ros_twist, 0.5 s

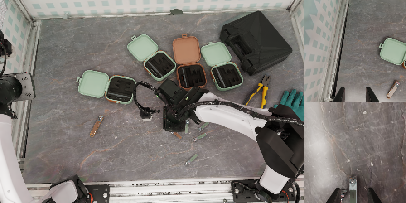R 235 2 33, 3 28 -96, 100 -7 1, 35. L 286 405 282, 56 19 -81, 15 -98 -13, 28. Camera -20 47 880, 37 1 -93, -3 -100 -2

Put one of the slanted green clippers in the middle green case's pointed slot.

right_twist: {linear: {x: 0.000, y: 0.000, z: -0.001}, angular: {x: -0.01, y: 0.00, z: -0.01}}
right_gripper: {position: 0.035}
left_twist: {linear: {x: -0.048, y: 0.003, z: -0.121}, angular: {x: -0.09, y: 0.23, z: -0.08}}
left_gripper: {position: 0.028}
